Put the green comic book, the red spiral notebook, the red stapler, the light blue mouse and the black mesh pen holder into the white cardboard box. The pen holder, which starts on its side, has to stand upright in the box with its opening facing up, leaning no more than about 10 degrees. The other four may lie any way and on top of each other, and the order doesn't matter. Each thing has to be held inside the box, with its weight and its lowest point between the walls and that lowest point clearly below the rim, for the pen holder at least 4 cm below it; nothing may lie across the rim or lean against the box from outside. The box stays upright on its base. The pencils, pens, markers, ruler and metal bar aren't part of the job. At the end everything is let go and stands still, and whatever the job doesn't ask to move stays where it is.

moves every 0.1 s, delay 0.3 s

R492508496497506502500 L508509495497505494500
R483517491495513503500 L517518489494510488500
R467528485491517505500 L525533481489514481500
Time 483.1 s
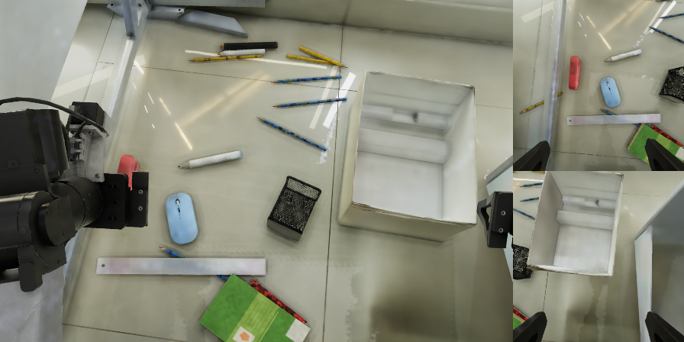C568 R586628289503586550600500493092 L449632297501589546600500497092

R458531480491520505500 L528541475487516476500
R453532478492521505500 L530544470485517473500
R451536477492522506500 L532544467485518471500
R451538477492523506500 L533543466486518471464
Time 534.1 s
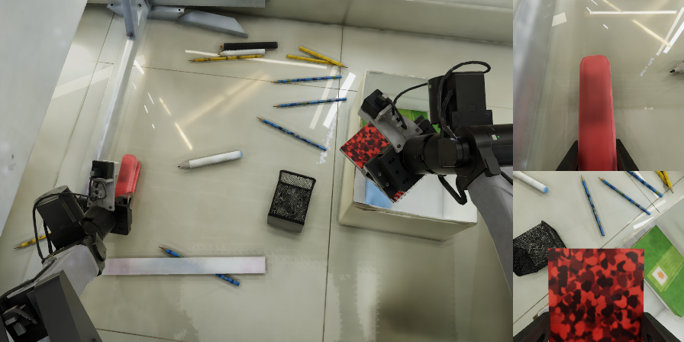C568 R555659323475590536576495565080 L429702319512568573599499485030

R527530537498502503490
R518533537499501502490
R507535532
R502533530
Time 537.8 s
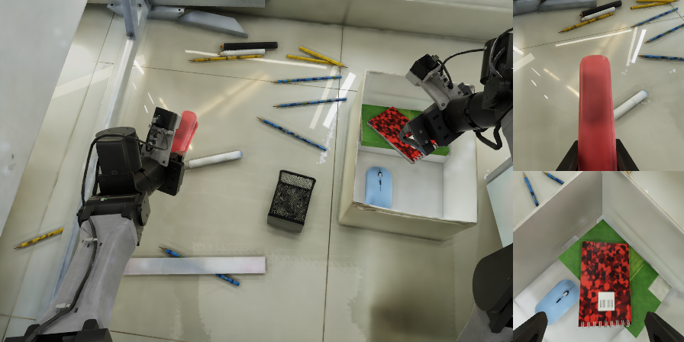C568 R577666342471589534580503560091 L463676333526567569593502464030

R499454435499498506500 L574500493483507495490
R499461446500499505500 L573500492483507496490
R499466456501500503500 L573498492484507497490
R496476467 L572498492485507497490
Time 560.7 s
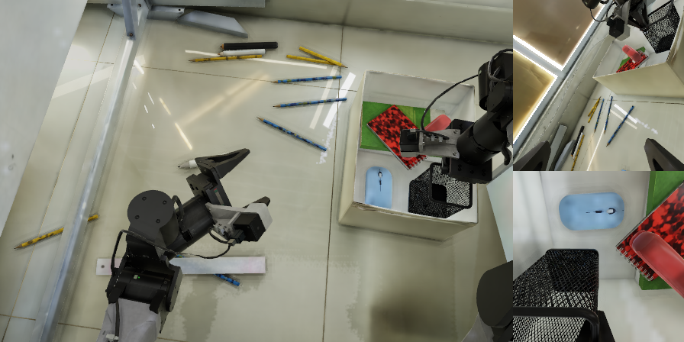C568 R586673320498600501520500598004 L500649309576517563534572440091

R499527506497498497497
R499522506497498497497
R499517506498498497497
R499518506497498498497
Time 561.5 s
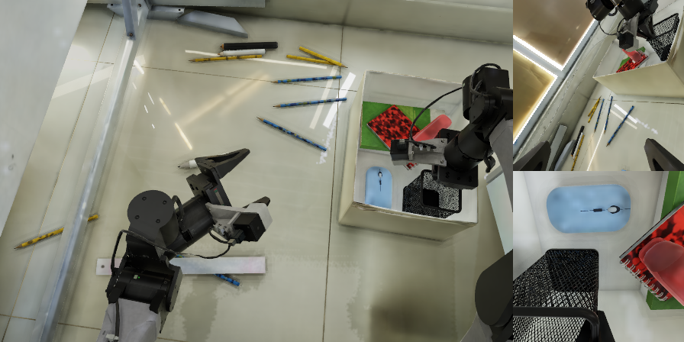C568 R586682320499600500519500598004 L500649309576517563534572440091

hold
hold
hold
R500501499499500500527
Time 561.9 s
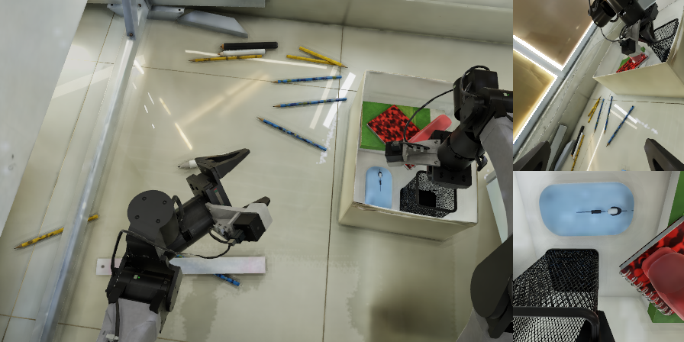C568 R585685321501600498517502599004 L500649309576517563534572440091

R500501499499500500527
R500501499499500501518
hold
hold
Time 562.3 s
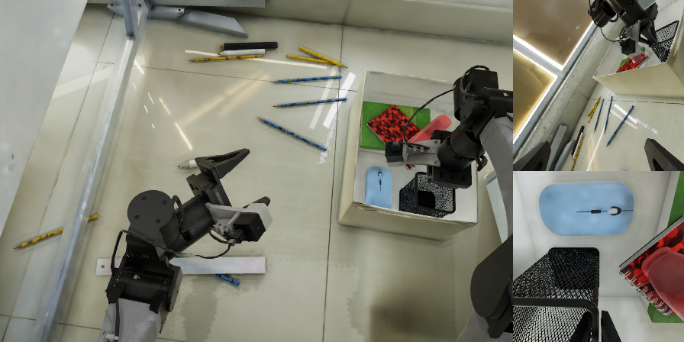C568 R585685321501600498517502599020 L500649309576517563534572440091

hold
R499491494498501500500
R499482490496501501500
R499467490496501501500
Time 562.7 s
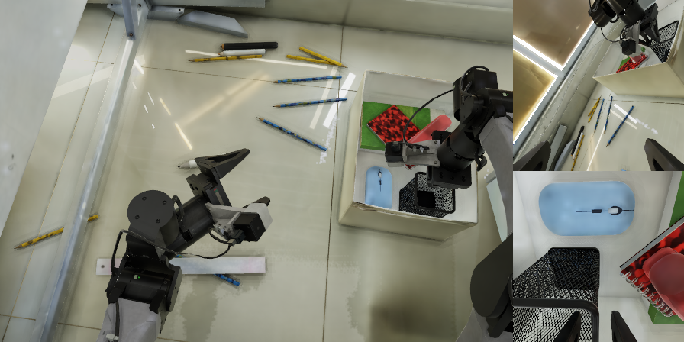C568 R586686321501600498516502599029 L500649309576517563534572440091

R499454493497501500500
R499440494504504499540
R497431491509507499540
R495427486515510498540
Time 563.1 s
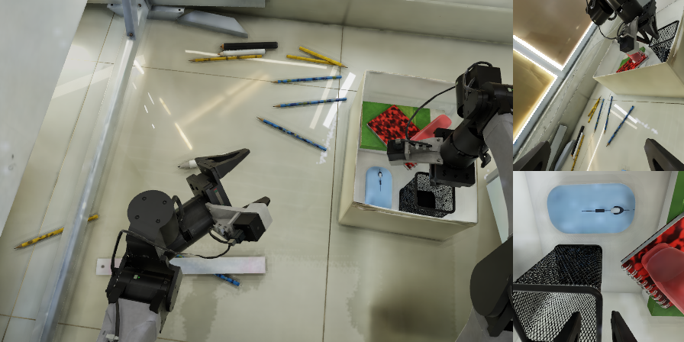C568 R586681321501600497516503599029 L500649309576517563534572440091

R494416485523512497523
R493417483524511497513
R494428482522509498500
R496458487513507499500
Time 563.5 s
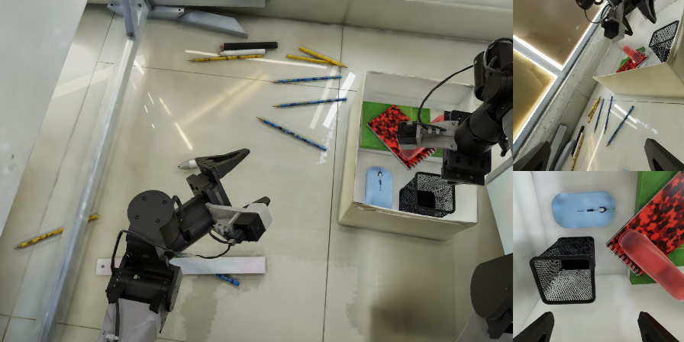C568 R585666322502600505521494598084 L500649309576517563534572440091

R498480492506505500500
R499491496503504500500
R499492496502503500500
R499492496502503500500
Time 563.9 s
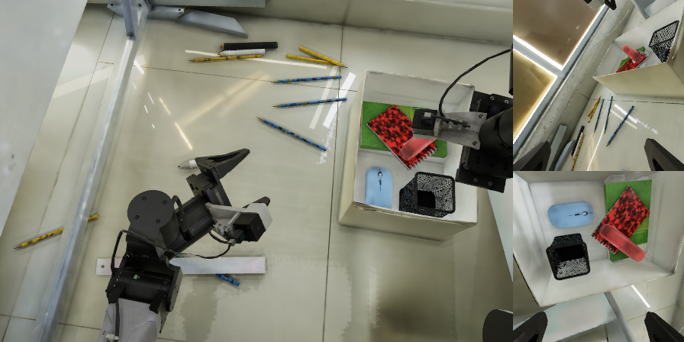C568 R584647319505597525526475593091 L500649309576517563534572440091

R499492496502503500500
R499493496502502500500
R500493496
R500493497
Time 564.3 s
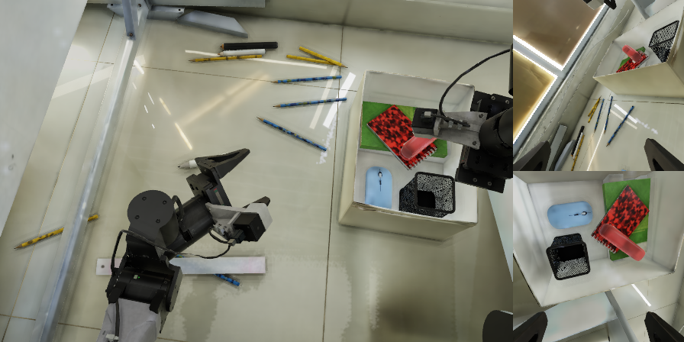C568 R584646319505597525528475593091 L500649309576517563534572440091

R500494497
R500496498
hold
hold
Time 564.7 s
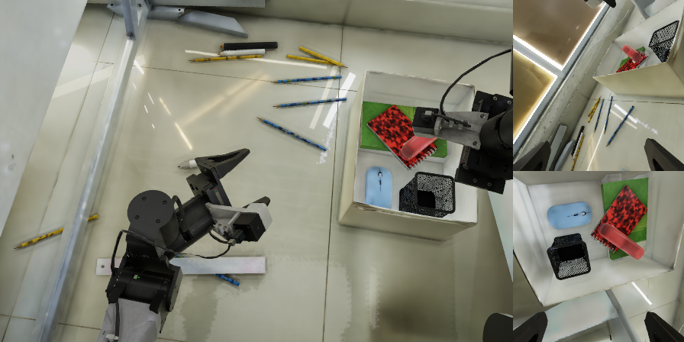C568 R583645318506596526529474592091 L500649309576517563534572440091

hold
hold
hold
hold
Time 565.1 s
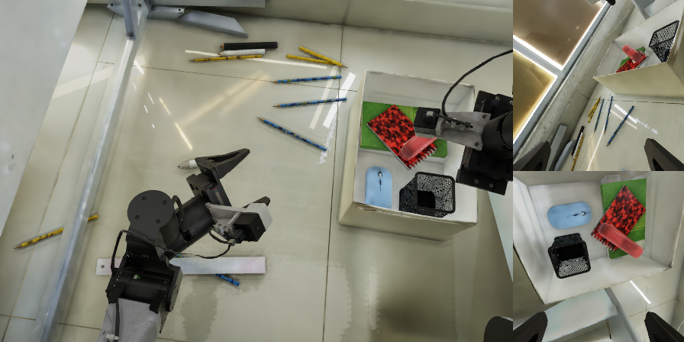C568 R583644318506596527529473592091 L500649309576517563534572440091

hold
hold
hold
hold
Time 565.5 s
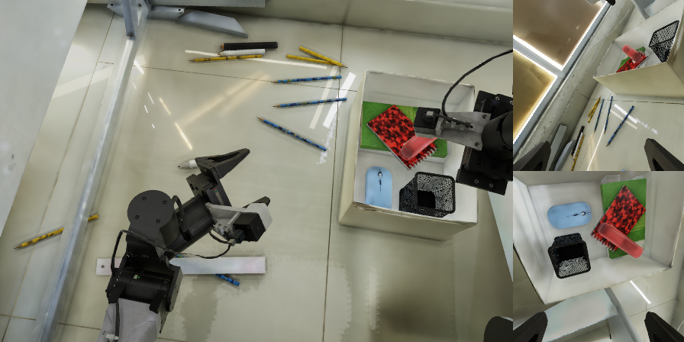C568 R583644318506596527529473592091 L500649309576517563534572440091

hold
hold
hold
hold
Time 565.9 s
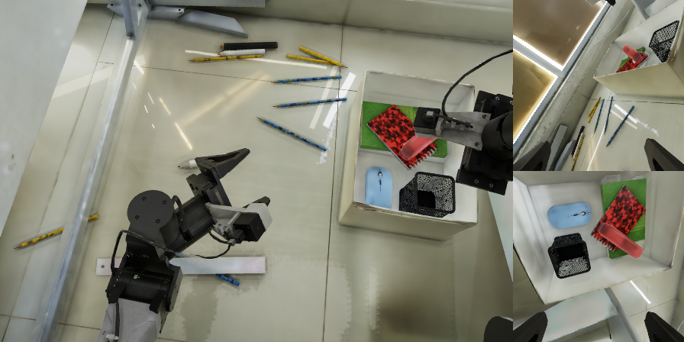C568 R583644318506596527529473592091 L500648309576517563534572440091

done
